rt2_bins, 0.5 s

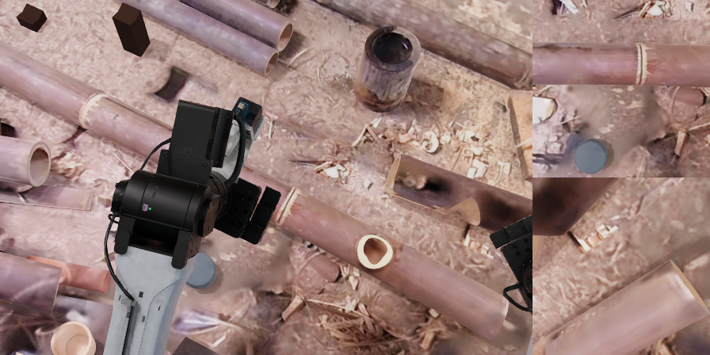R 392 -194 216, 31 -1 -95, -59 -79 -19, 95. L 270 208 340, 45 0 -89, 0 -100 1, 95. Camera 35 37 1099, 33 17 -93, 45 -89 0

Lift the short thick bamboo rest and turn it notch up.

0 196 137 67 164 150 34 0 128 128 128 128 128 128 0
